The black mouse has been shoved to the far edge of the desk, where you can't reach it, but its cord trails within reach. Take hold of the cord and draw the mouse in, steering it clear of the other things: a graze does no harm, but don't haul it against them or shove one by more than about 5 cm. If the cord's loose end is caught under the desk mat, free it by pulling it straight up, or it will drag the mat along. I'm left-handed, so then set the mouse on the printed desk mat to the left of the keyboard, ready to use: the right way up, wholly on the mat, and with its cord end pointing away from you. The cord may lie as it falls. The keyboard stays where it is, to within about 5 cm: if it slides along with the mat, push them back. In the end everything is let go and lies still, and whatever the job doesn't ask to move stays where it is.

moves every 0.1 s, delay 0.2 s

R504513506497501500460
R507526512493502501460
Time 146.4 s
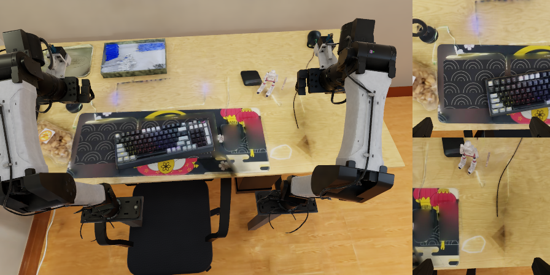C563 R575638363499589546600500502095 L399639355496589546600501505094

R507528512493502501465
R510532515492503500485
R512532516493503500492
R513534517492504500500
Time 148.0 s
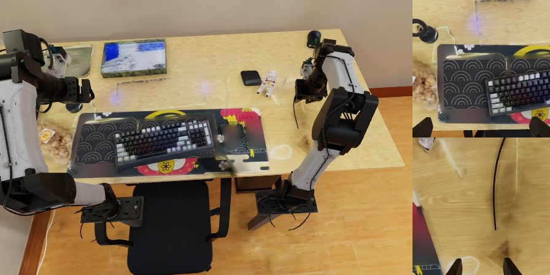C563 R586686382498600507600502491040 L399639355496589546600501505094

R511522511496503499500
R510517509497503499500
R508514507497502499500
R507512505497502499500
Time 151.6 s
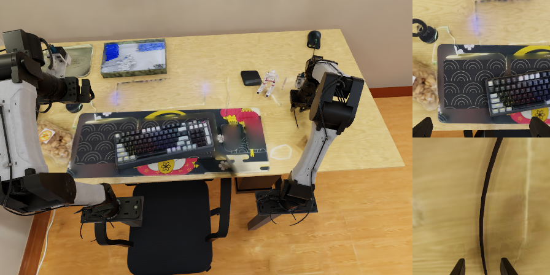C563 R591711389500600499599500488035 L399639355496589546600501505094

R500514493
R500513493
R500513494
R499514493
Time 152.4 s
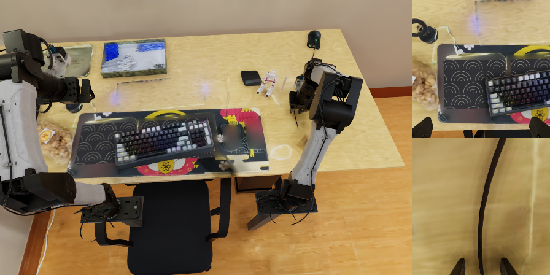C563 R592714390500600500599500488035 L399639355496589546600501505094

R499513491496500501500
R499513491496500501500
R499513491496500501500
R499513491496500501500
R499513491496500501500
R499513491496500501500
R499513491496500501500
R499513491496500501500
R499513491496500501500
R499513491497500501500
R499513491497500501500
R499513491496500501500
R499513491496500501495
R499513491496500501495
R499513491496500501492
R498513490496500501492
R498513490496500501492
R498513490496500501492
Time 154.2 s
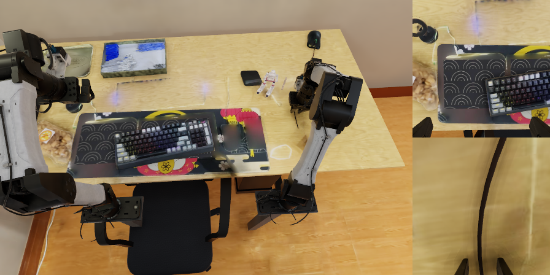C563 R592714390500600501599500488025 L399639355496589546600501505094

R498513489496500501492
R498513489495500501492
R498513489495500501493
R498513489495500501494
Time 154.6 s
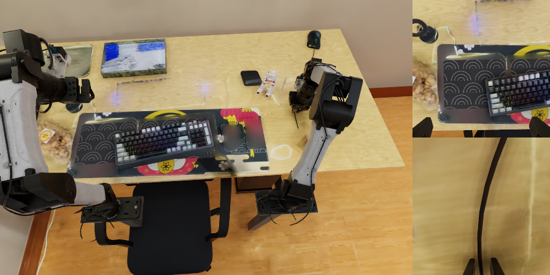C563 R592714390500600501599500488014 L399639355496589546600501505094

R498513488495500501495
R498513488495500501495
R498513488495500501500
R498513488495500501500
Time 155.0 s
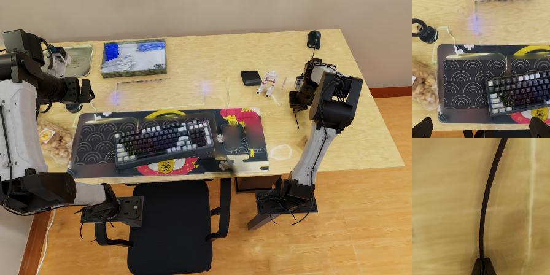C563 R592714391500600501599500488002 L399639355496589546600501505094

R498513488495500501500
R498513488495500501500
R498503490495500501500
R499492492495500501500
R499474489495500501500
R499456486496500501500
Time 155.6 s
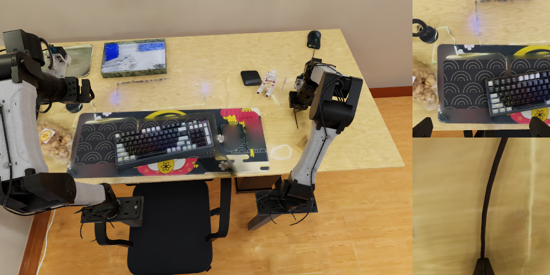C563 R592714390500600501599500488002 L399639355496589546600501505094

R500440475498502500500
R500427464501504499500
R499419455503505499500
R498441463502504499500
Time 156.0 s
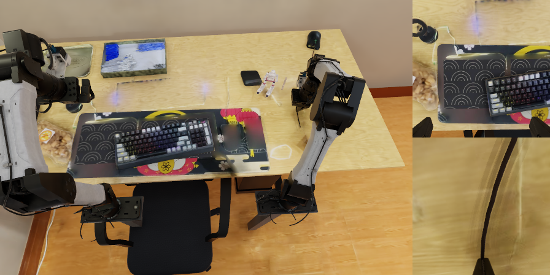C563 R592704387499600499599500486002 L399639355496589546600501505094

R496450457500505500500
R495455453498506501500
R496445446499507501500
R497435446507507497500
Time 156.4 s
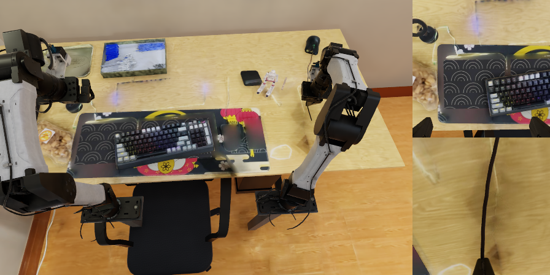C563 R593686378501600504598500481000 L399639355496589546600501505094

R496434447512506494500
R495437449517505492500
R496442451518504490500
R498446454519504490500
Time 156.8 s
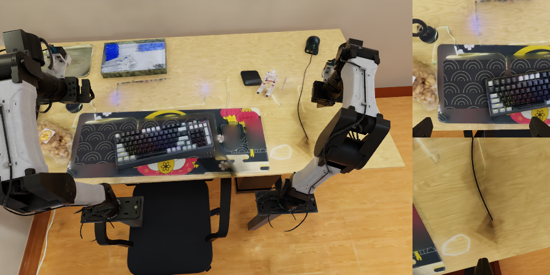C563 R594665364507598517597498474000 L399639355496589546600501505094

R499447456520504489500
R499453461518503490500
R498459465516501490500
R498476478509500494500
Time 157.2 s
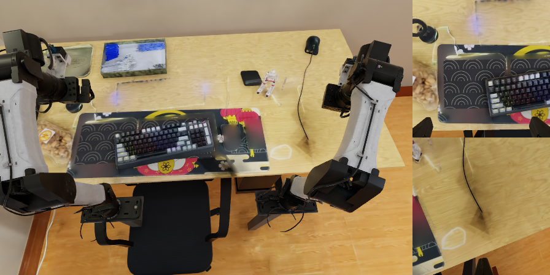C563 R595647351519590538594494467000 L399639355496589546600501505094

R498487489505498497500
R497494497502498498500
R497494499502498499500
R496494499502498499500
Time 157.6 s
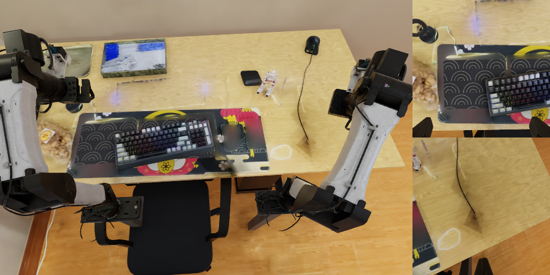C563 R596642346524587543593492465000 L399639355496589546600501505094

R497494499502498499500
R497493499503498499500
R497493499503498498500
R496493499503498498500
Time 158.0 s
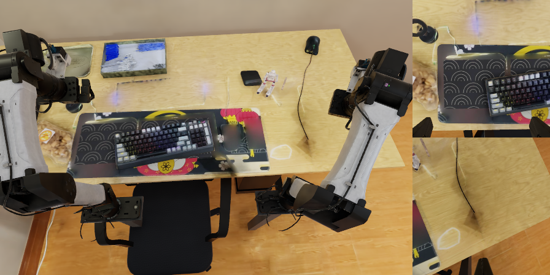C563 R596642346524587543593492465000 L399639355496589546600501505094

R497493499503498498500
R497493499503498499500
R497493499503498499500
R497493499503498499500
R497503510500498500540
R498514520497498502540
R499515522497498502522
R501519525497500502500
R502520527498501501500
R502521531498501502500
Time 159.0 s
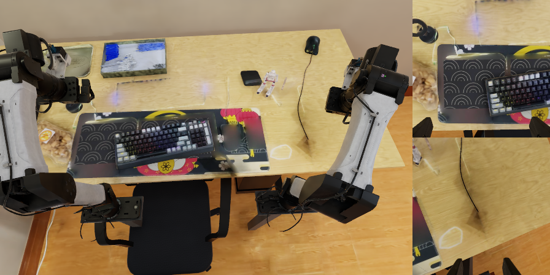C563 R595649352519591536594493468039 L399639355496589546600501505094

R503525534496501502500
R504526535496501502500
R503525535496501502500
R503523534497501502500
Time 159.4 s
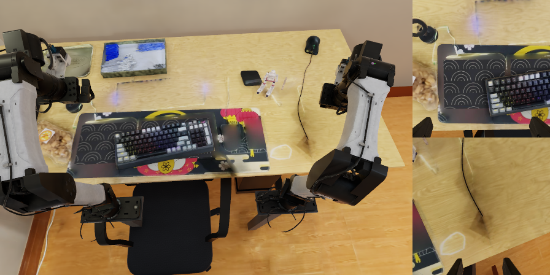C563 R596659361515595528595494469039 L399639355496589546600501505094

R503521535497501502500
R503518537498500502500
R503516538498500502500
R502518538498500503500
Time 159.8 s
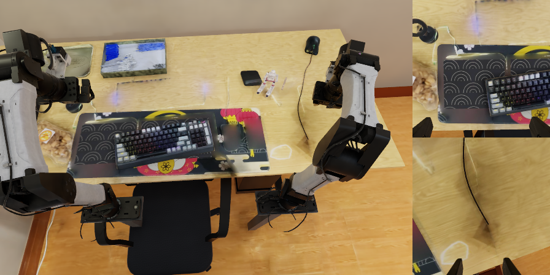C563 R597671370510598518595496469039 L399639355496589546600501505094

R501519536497500503500
R500520535496500504500
R499521535495500504500
R498521533495500505500
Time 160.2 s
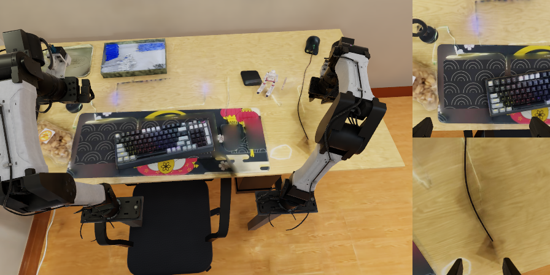C563 R599682383507599509595496469039 L399639355496589546600501505094

R496524530495500505500
R495523525496500505500
R494519521497500504500
R493514517498500504500
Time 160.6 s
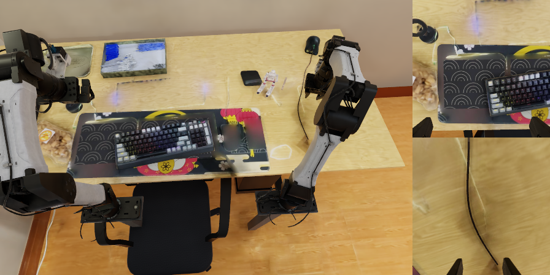C563 R600691392504600504595497469039 L399639355496589546600501505094

R493509515498499503500
R493507512499499503500
R493506509498499503500
R493504506498500503500
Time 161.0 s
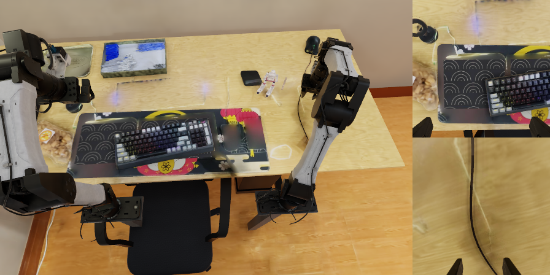C563 R600698398503600501595498469039 L399639355496589546600501505094

R493502507499500503500
R492502506499500503500
R492502505499499503500
R492502505498499503500
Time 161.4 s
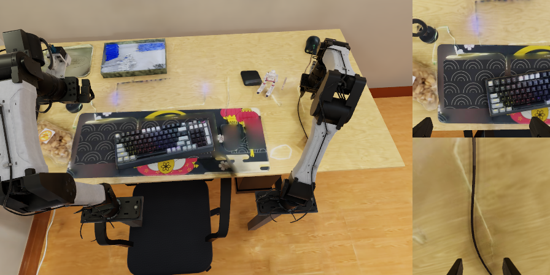C563 R601700400502600500595498469039 L399639355496589546600501505094

R492501503499499503500
R492498502
R492496500
R492496500
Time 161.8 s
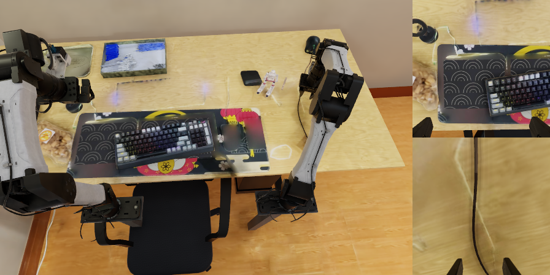C563 R601702401501600499595498469039 L399639355496589546600501505094

R492496500
R492496500
R492496500
R492496500
R493496500
R496496500
R498497499
R500498500
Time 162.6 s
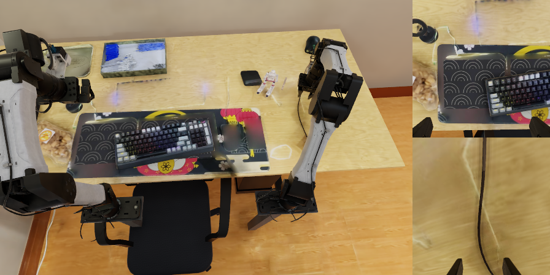C563 R598702401499600499595500470039 L399639355496589546600501505094

hold
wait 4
R500512500500501499495
R500523500500502499495
R500526500
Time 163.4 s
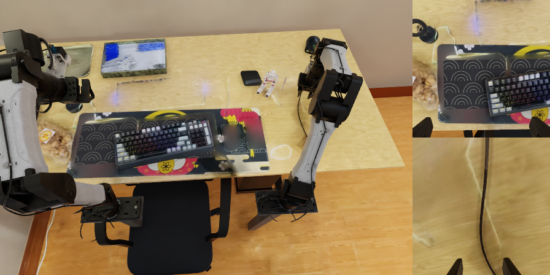C563 R598701401499600499595500469037 L399639355496589546600501505094

R500526500
R501525502
R501524501
R500525500
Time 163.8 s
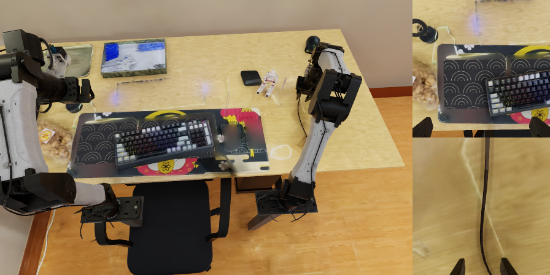C563 R598707401499600499595500468035 L399639355496589546600501505094

R501523500
R501520500
R501518500
R500517499
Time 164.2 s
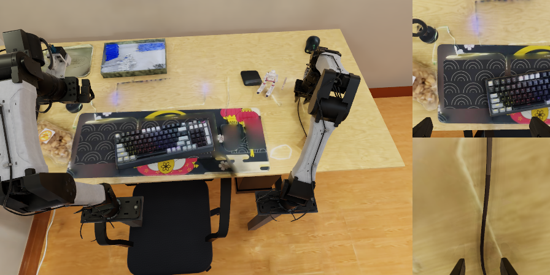C563 R598712401499600499595500468035 L399639355496589546600501505094

R500518498
R500519497
R500516497
R500513497
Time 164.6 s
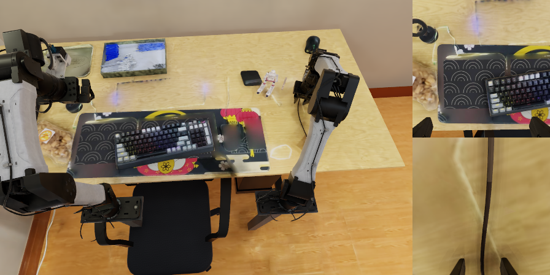C563 R598714402499600500595501468035 L399639355496589546600501505094

R500514496
R499514496
R499513496
R500514496
R500514496
R500514496
R499513496
R500514496
R500513496
R500513496
R500513496
R500513496
R500513496
R499513496
R499513496498500500495
R500513496498500500495
R500513496498500500492
R499513495498500500492
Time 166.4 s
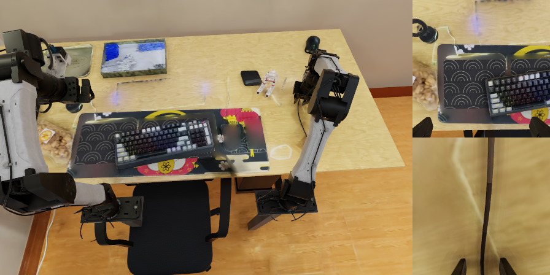C563 R598714402500600500595500468031 L399639355496589546600501505094

R499513495498500500492
R499513495497500500492
R499513494497500500492
R499513494497500500492
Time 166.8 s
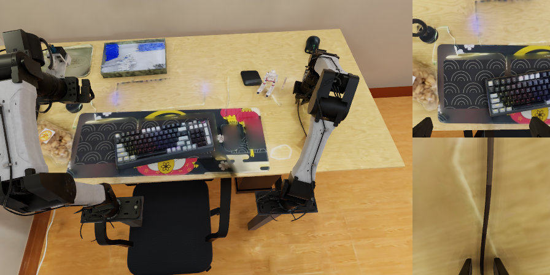C563 R598714402500600501595500468019 L399639355496589546600501505094

R499513494497500500493
R499513493497500500494
R498513493497500500495
R498514493496500500495
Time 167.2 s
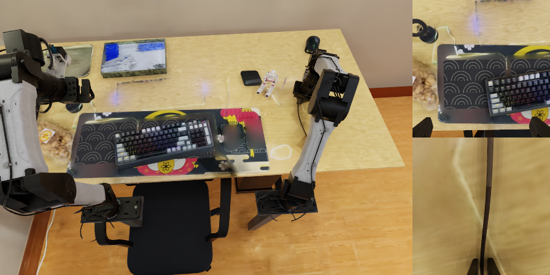C563 R599714402500600501595500468007 L399639355496589546600501505094

R498513493496500500500
R498514493496499500500
R498513493496499500500
R498513493497499500500
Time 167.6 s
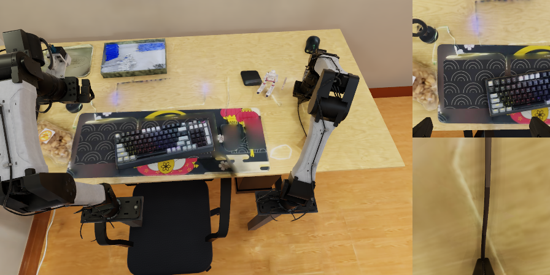C563 R599714403500600501595500467002 L399639355496589546600501505094

R498503493497499500506
R498492493496499501500
R498493493496500500500
R499493495
R499496496
R500497496
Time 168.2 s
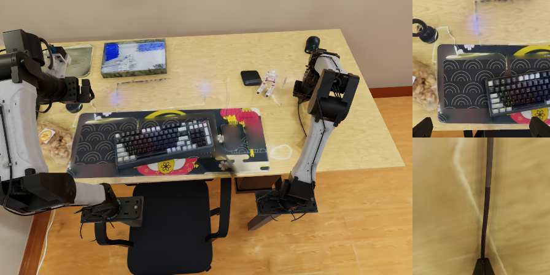C563 R598713402500600500595500467002 L399639355496589546600501505094

R500497497
R500497497
R500497497
R500497498
R500497498
R500497498
R500497498
R501497498
R500498498
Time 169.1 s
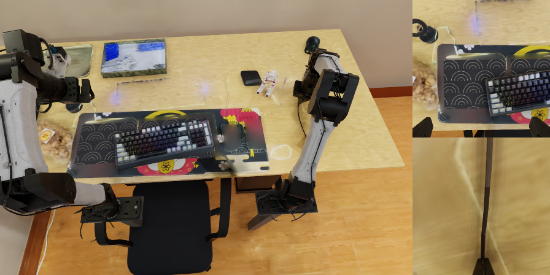C563 R598713401499600499595500467002 L399639355496589546600501505094

R500498498
R500498498
R500498498
R501498498
R501498498
R501498499
R501498499
hold
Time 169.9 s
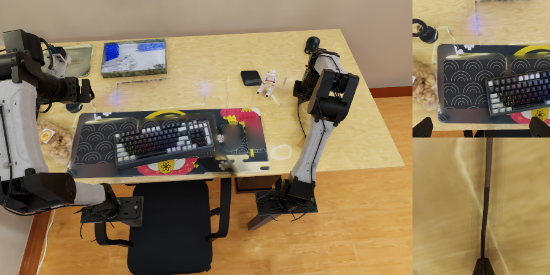C563 R598713401499600498595500467002 L399639355496589546600501505094

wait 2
R501499496
R500499493
R500499488
R500498485
R501493479502499499500
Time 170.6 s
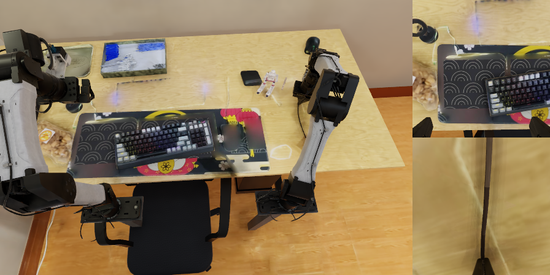C563 R597714400499600497595500467002 L399639355496589546600501505094

R500493472
R500494467
R503493469502498499500
R504493471503498499500
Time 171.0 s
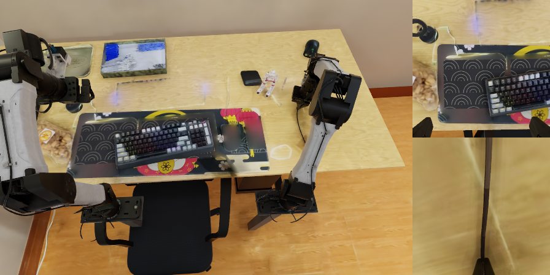C563 R596714392499600496595500468002 L399639355496589546600501505094

R504493471503497499500
R504493472503497499500
R503493472503497499500
R503492473504497499500
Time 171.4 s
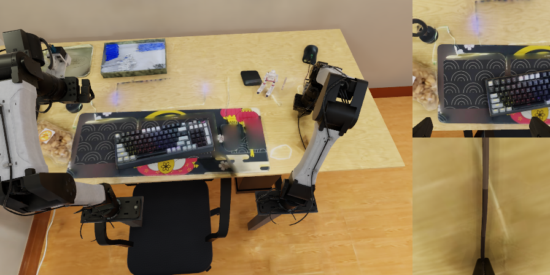C563 R596715381498600495595500469002 L399639355496589546600501505094

R503492473504497499500
R503492473504498499500
R503493474505498498500
R503493474505497498500
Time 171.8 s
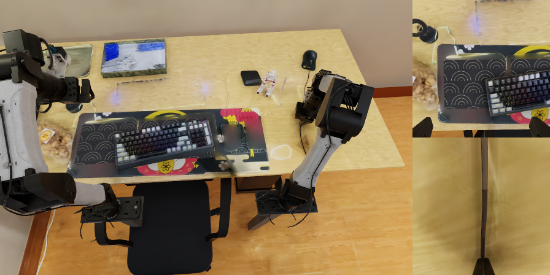C563 R596714371498600495595500470002 L399639355496589546600501505094

R503494474505497498500
R503494474504497498500
R503495473504497499500
R502495473504497499500
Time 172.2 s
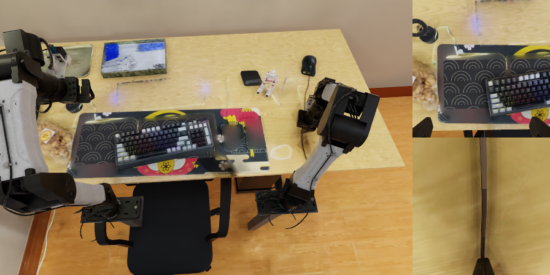C563 R595714362498600496596501471002 L399639355496589546600501505094

R502495472504497499500
R501496472503497498500
R501497472503497498500
R502497481503497499500
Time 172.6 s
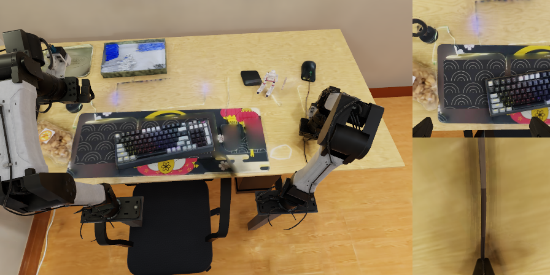C563 R595713352498600496596501472002 L399639355496589546600501505094

R502497483503497499500
R502498484503497499500
R500499481502497499500
R500498486502498499500
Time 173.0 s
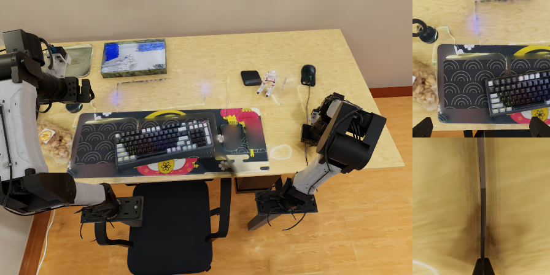C563 R596713346498600497596501473002 L399639355496589546600501505094

R501498489502498499500
R501498489502498499500
R500499487
R500499487
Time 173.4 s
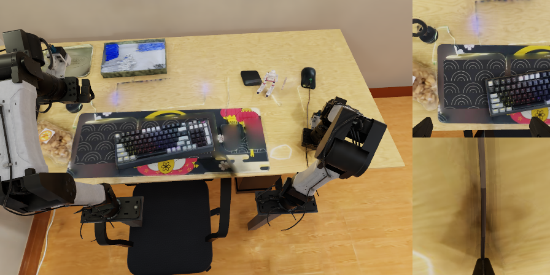C563 R596712343498600497596501473002 L399639355496589546600501505094

R500499487
R500499487
R500499490
R500499493
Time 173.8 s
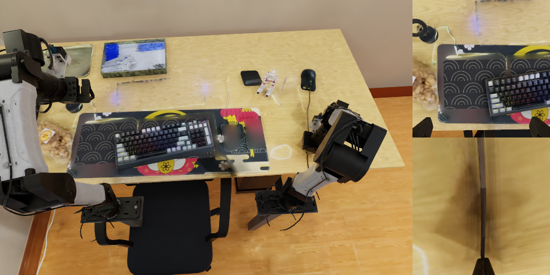C563 R596712340498600497596501474002 L399639355496589546600501505094

R500499495
R499500495
R499499497
R500500498
